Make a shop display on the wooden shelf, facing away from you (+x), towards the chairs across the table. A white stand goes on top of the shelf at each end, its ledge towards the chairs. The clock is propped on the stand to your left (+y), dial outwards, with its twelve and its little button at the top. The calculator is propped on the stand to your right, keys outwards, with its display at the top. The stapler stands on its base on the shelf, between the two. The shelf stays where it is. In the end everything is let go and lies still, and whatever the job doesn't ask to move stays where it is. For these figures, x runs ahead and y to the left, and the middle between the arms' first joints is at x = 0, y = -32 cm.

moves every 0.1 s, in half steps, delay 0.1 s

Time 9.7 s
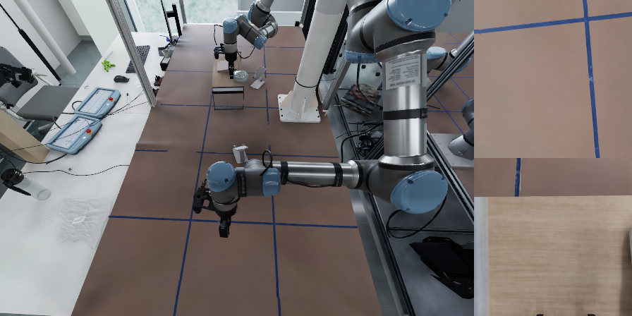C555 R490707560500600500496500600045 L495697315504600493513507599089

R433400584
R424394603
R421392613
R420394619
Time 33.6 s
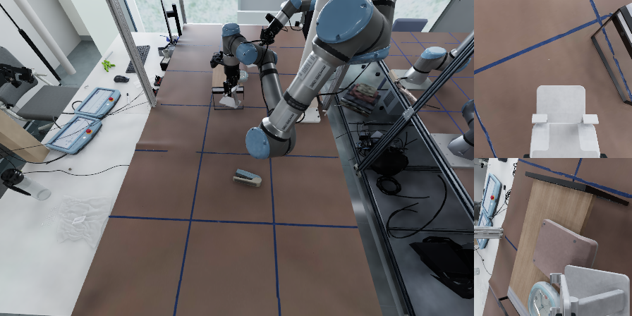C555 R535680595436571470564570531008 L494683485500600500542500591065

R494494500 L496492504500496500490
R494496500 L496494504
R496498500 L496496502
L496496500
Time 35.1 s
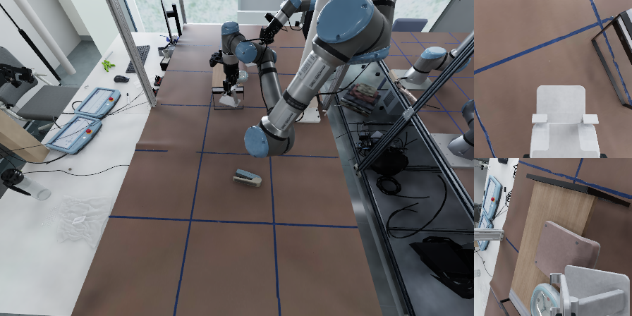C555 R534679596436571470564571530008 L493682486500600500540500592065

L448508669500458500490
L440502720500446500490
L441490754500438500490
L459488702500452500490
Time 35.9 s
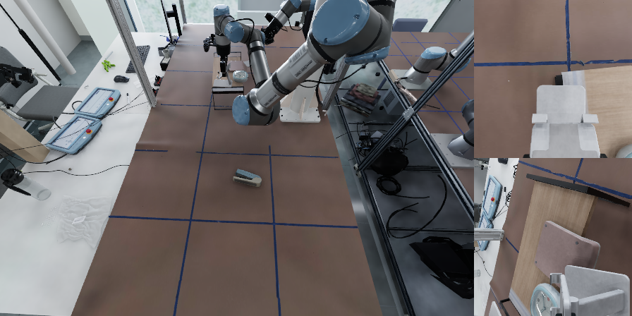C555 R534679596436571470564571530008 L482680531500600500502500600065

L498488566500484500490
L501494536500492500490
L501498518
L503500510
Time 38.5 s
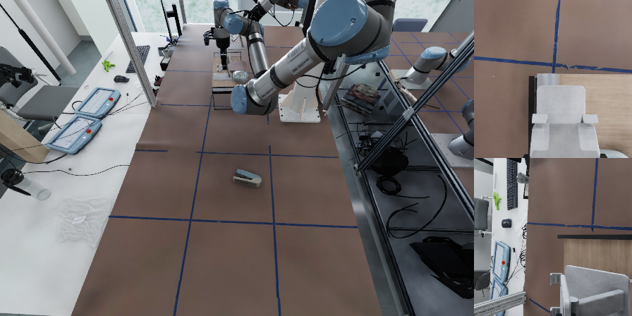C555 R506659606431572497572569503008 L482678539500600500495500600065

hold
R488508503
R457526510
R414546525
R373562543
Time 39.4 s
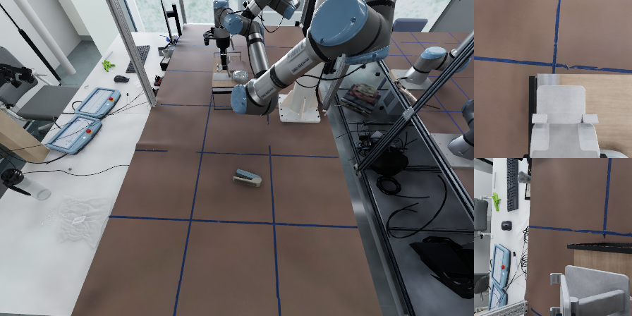C555 R489668612431572497572569504008 L482678539500600500495500600065

R467510517
R485504507
R492502503
hold
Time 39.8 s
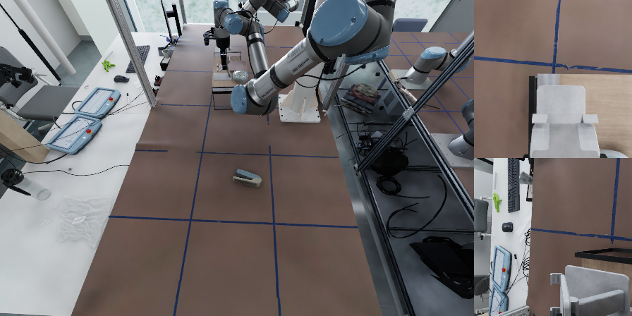C555 R483669615431572497572569504008 L482678539500600500495500600065

hold
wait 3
R502512502 L500512504
R502524504 L500524506
R504532504 L501532508
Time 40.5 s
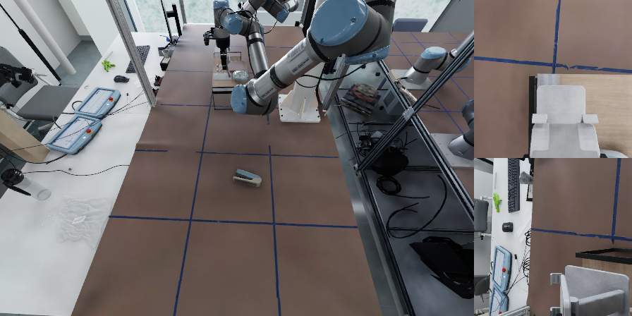C555 R482670615431572497572569504008 L481679539500600500495500600065

R504542504 L503542508
R502546502 L502548506
R502548502 L502550504
R502550502 L502552502
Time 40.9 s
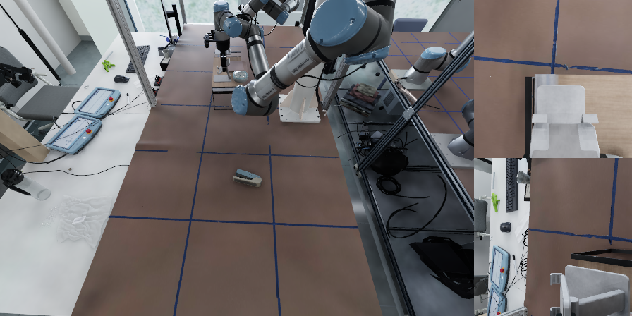C555 R483675615431572497572569504008 L481683540500600500495500600065

R502550502 L504554502
R502552500 L504554500
R502552500 L504554500
R502552500 L504554500
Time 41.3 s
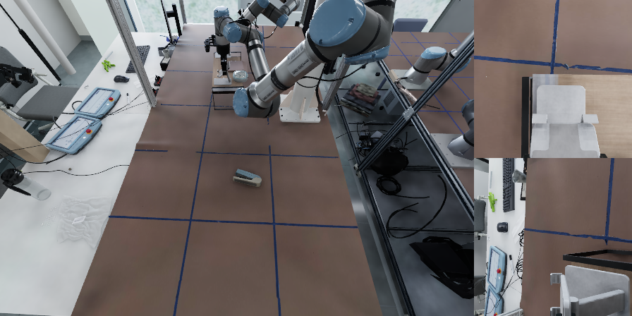C555 R483680615431572497572569504008 L481689540500600500495500600065

R502540500 L502542500
R500532502 L502534502
R500526502 L502528502
R500520502 L502520502
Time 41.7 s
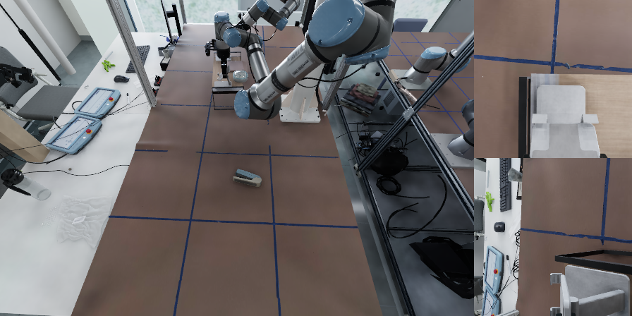C555 R483685615431572497572569504008 L481694540500600500495500600065

R502514500 L502514500
R502508500500500500536 L504510500500502500524
R502506500500500500536 L504506500500502500524
R502504500500500500536 L504506500500502500524
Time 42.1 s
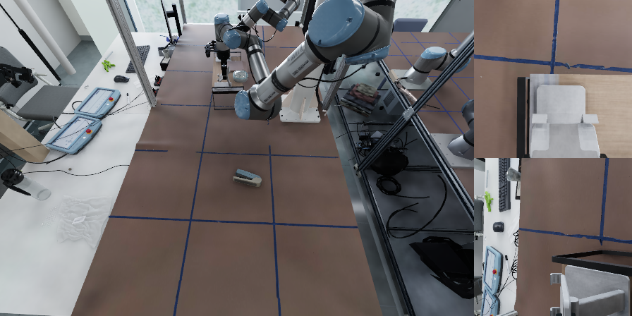C555 R483686615431572497572569503008 L481695540500600500495500600065

R502502500500500500536 L504504502500500500524
R502502502500500500524 L502502502500500500524
R502502502500500500509 L502502502500500500509
hold
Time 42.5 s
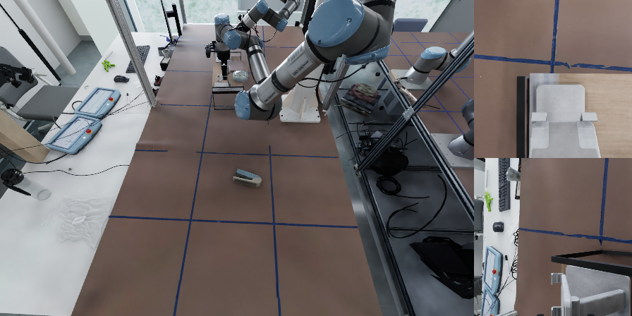C555 R483687615431572497572569503044 L482696540500600500495500600089

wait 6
R504494500 L500488500
R510488499 L500476500
R516482501 L500464498
R522478500 L498452500
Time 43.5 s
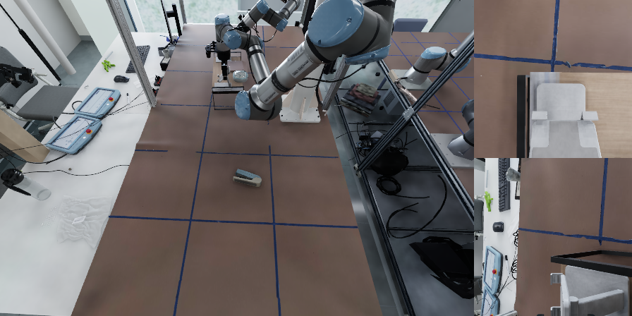C555 R483686615431572496572569503044 L482695540500600500495500600089

R524476502 L496446500
R522478500 L498448502
R522478502 L498448502
R524476500 L498448502
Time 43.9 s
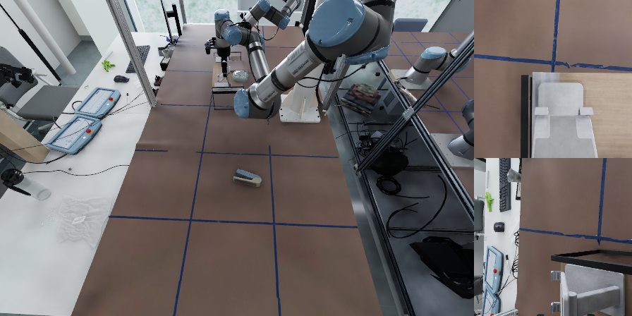C555 R486684616431572496572569503044 L482690540500600499495501600089

R524476502 L498446502
R526476502 L498444502
R524476502 L498444502
R524478502 L498448500
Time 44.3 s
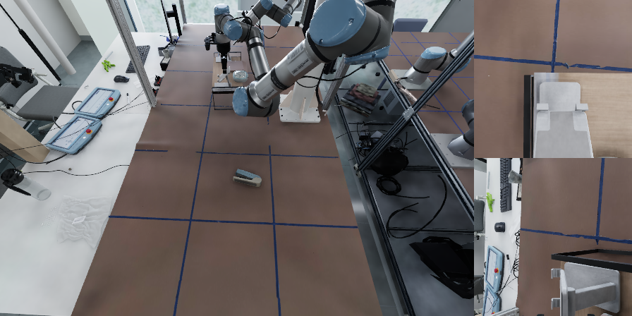C555 R489681616431572496572569503044 L482684540500600499495501600089

R546454502500500500527 L532430503
R568430502500500500527 L567412504
R562436503500500500527 L565424505
R546450502500500500526 L554444503
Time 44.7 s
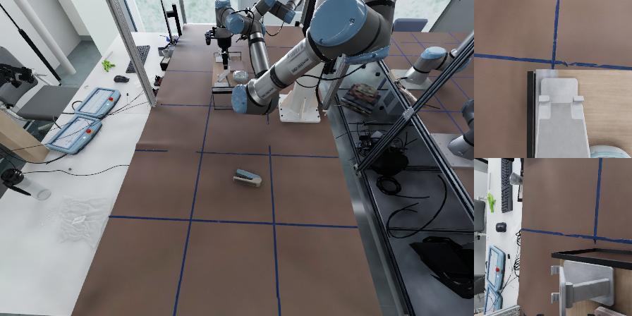C555 R495675616431572496572570503059 L486676540500600500495500600089

R528470502500500500512 L534466503
R514484501 L518480502
R506492501 L510488503
R504496502 L506492503
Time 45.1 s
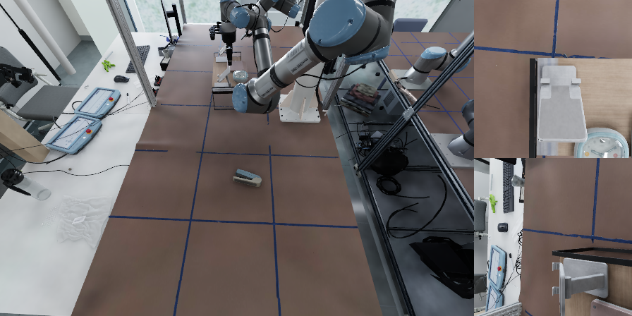C555 R498671616431572496572570503071 L490672540500600500495500600089

L502496502
L500498502
hold
hold
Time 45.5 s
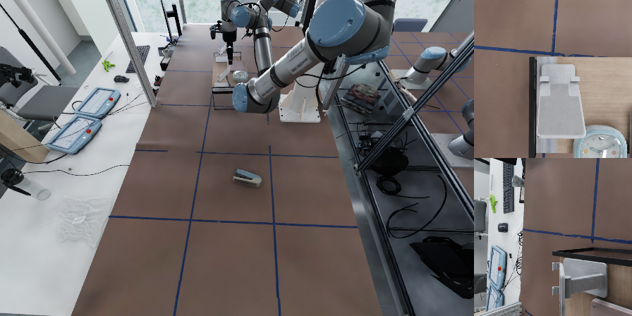C555 R499671616431572496572570503071 L490671541500600500495500600089

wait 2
R504504496498496504500 L510508501512494501500
R511506491495492508500 L520512504522488504500
R515506491495492510500 L526516504529484506500
R519508488493488513500 L532520503535482507500
R523508488493488515500 L537520505539478507500
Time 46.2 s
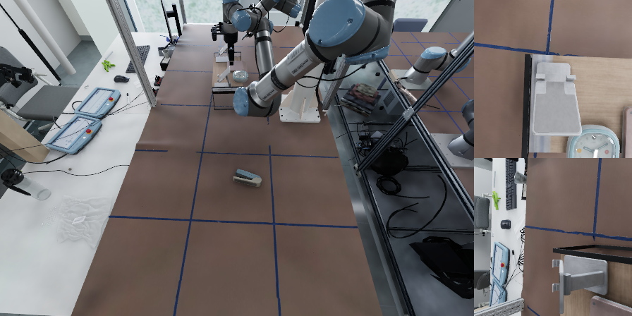C555 R500671615428569493569572504071 L492672542498600509491491599089

R521508488493488515500 L534518503537480507500
R523508488493488515500 L537518505539478507500
R523508488491488517500 L539520505541478507500
R521506488493488515500 L536518503539480507500
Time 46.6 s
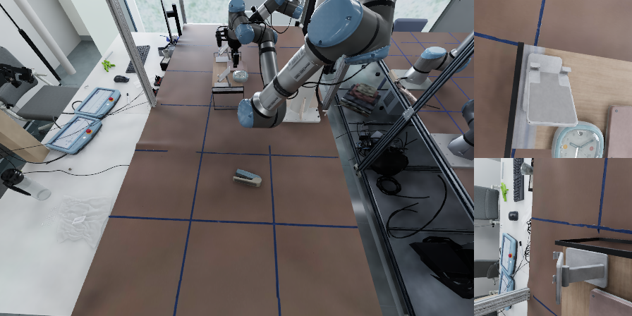C555 R502672614425565488565576505071 L496674542494597523484477596089

R523506488493488515500 L538518503541478507500
R523508488493486517500 L538518503541478507500
R523506488493488515500 L536518503539480507500
R523510488491486517500 L537518505541478507500
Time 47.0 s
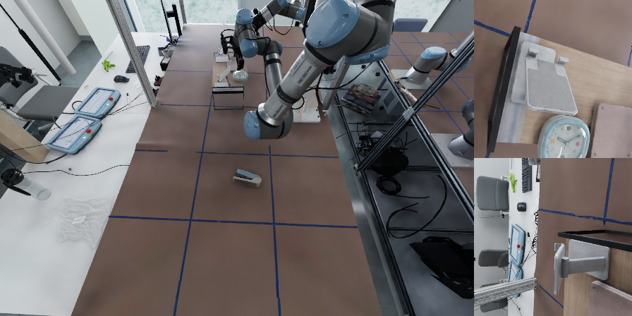C555 R505673612421559481559580506071 L501677543487591540476458588089

R523510488491486517500 L539520505543478508500
R521510488493488515500 L534518503539480507500
R523512488493488515500 L534518503541478509500
R523512488491486517500 L534520503543476508500
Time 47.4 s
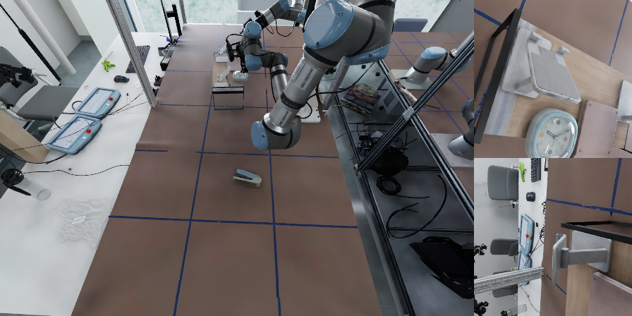C555 R508674610419553475553584506071 L505679544480582553470443577089

R519512490493488515500 L528518502537480507500
R521516488491486517500 L528520502541476507500
R521520488491486517500 L530522503545476508500
R517518489493488515500 L524518502537480507500
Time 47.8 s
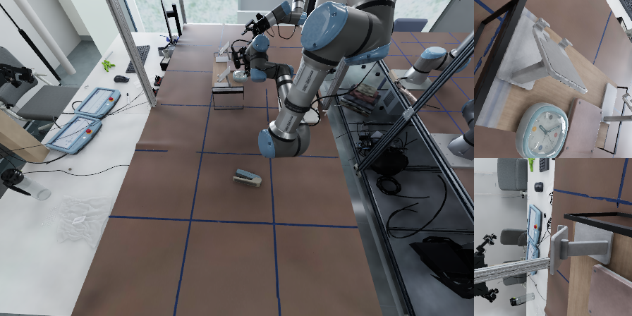C555 R510676609417547469547588506071 L508681545472572564466430563089

R515518489493488515500 L524524502537480507500
R515518487493488515500 L524528500537480507500
R515518487493490515500 L524528500537480507500
R515524487493490513500 L520530500533482505494
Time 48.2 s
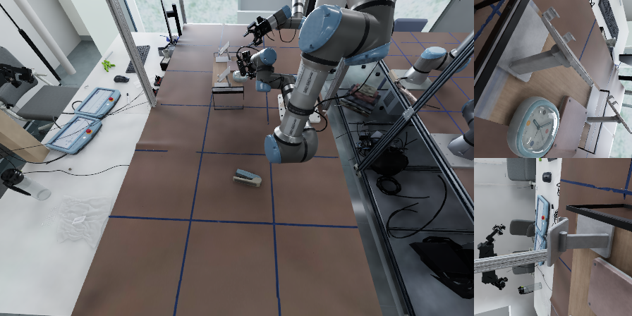C555 R512678608416540463541591506071 L511684546464559572464420548089

R515532485495492510500 L518528500526484504494
R513538485495492510500 L514528499522488502494
R513540483495492510500 L512528499518490502490
R513542483495492510500 L512528499516490503500
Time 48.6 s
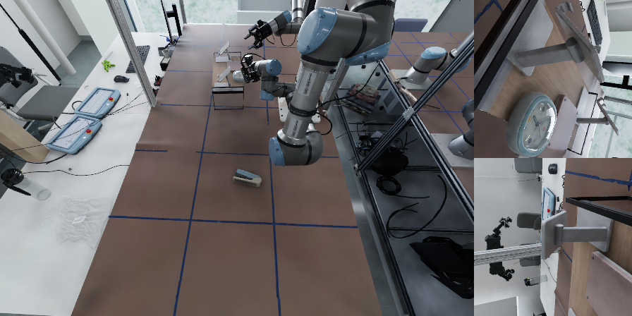C555 R514682606416535459537593505071 L513687546458550576462415536083

R513544483495492508500 L510528501516490503500
R513544483495492508500 L510530501516490503500
R511536485497494506500 L508524499512492503500
R509536487497494506500 L506524500512492503500
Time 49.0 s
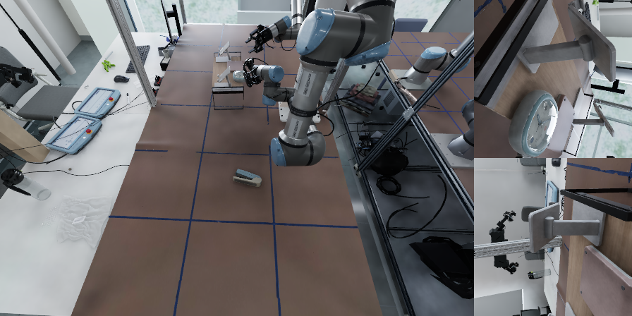C555 R516687604416531456533594504071 L515690546455544577462412529079

R507538487497494506500 L506524500512492503500
R505540488497494506500 L504526500514492503500
R505544486497494508500 L504528500514492503500
R505546484497494508500 L502528502516492503500
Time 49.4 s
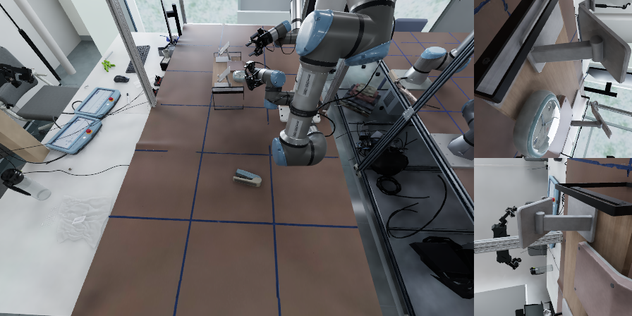C555 R516691603416529454531595504071 L515692546452540578463410523079

R505546484497494508500 L502528502516492503500
R505546484497494506500 L502528502514492503500
R505542486497496506500 L502524500514492503500
R503538488496496504500 L502524500512492503494
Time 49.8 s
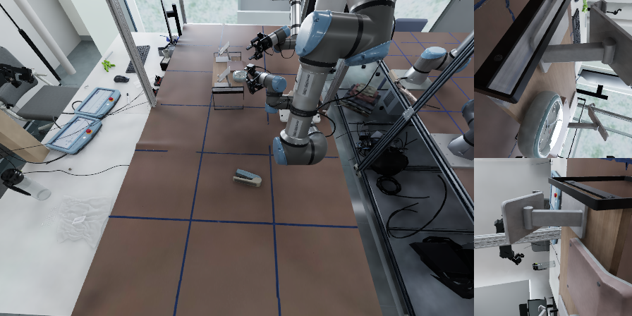C555 R517697601416525451527596503071 L516696547449534579463408515079

R503536488496496504500 L502522500512494501494
R503534490498496504500 L502520500510494501494
R503530490498496504500 L502518500510494501490
R501528490498496504500 L502518500508494501500
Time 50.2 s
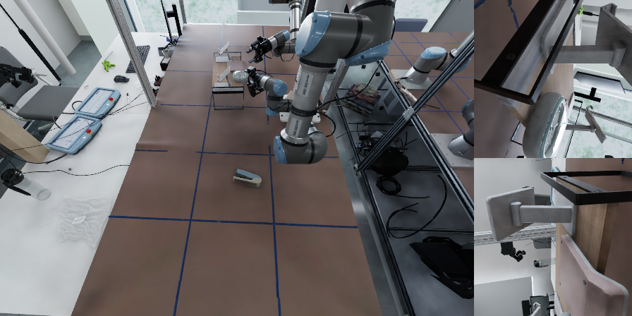C555 R517702600417523450526597502071 L516698547446529579464407510073

R501524492 L502516500508496501500
R501522492498496504500 L502514500508496501500
R500520494 L500512500506496501500
R500518494 L500512500506496501500
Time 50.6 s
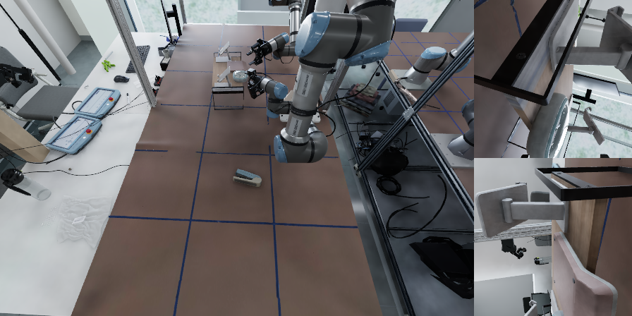C555 R517704599417522448524597502071 L516700547445527579464407506069

R500516494 L500510500504496502500
R500514494498498502500 L500510500
R500512494 L500510500504498502500
R500512496 L500508500
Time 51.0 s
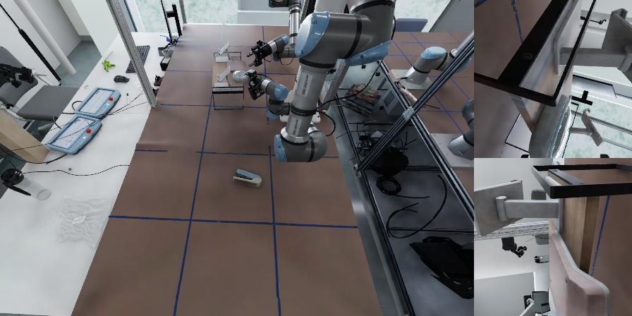C555 R518707598417521448523597502071 L516701547443524579464407503069

R500510496 L502508500
R500510496498498502500 L502508500504498502500
R500508496 L502506500
R500508496 L500506500
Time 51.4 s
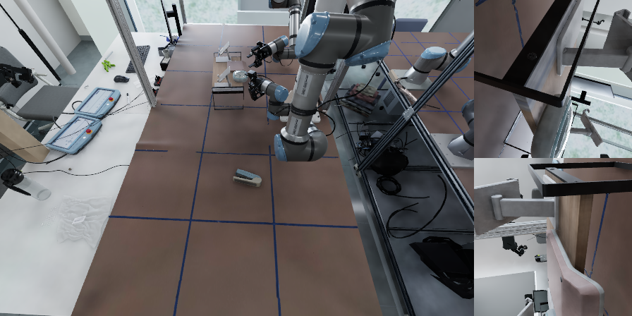C555 R518708598418520447523597501071 L516702547443523579465406502069

R500506496 L500506500
R500506496 L500506500502498500500
R500506496500500502500 L500506500
R500506496 L500506500
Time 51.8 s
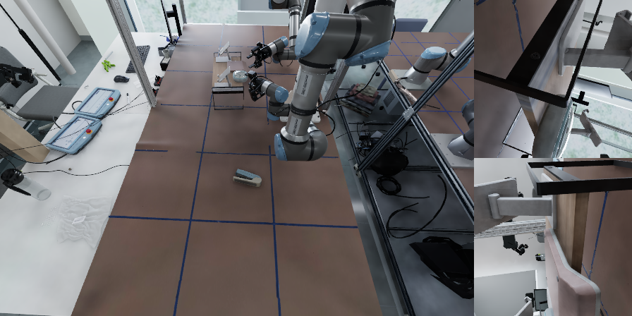C555 R518709598418520447523597501071 L516702547442522579465406501069

R500508496 L500506500504498500500
R500508498500498502500 L500506498
R500508498 L500506498
R500506498 L500506498
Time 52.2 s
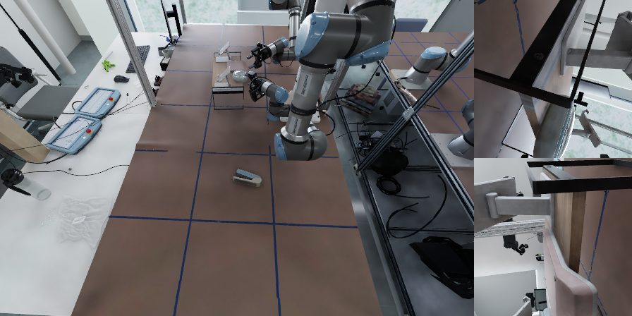C555 R518710598418519446522598501071 L516703547442521579465406499069

R500504498 L500504500
hold
hold
hold
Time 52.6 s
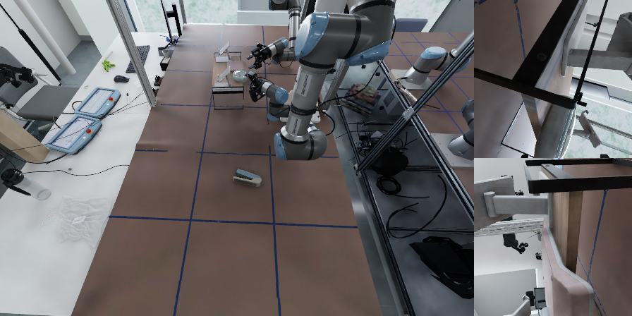C555 R518711597418519446522598502071 L516703547442520579465406498069

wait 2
R489502493 L495504508
R479504488 L487506517
R470508480 L482508526
R464510477 L476510530
R462512475 L473510532
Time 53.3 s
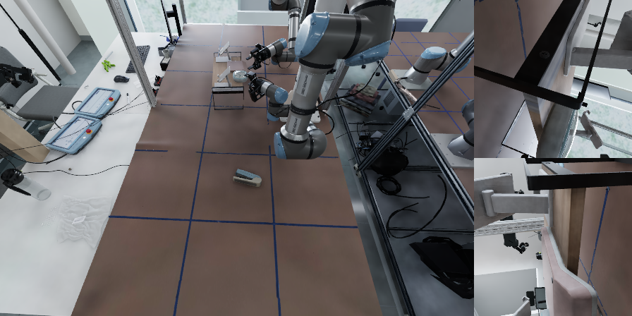C555 R515711596418519446521598501071 L515704549442521579465406499069

R460512475 L473510534
R460512475 L473510534
R470510480 L478508528
R475508484 L482506522
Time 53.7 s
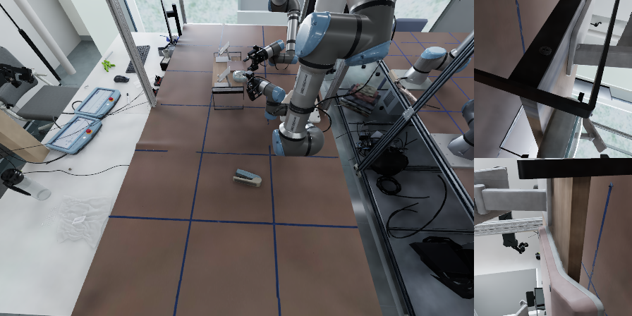C555 R510712593418519446521598501071 L512706554442521579465406499069

R481506488 L483504517
R487504491 L487502513
R492502495 L491500509
R496490498499502506500 L492496505
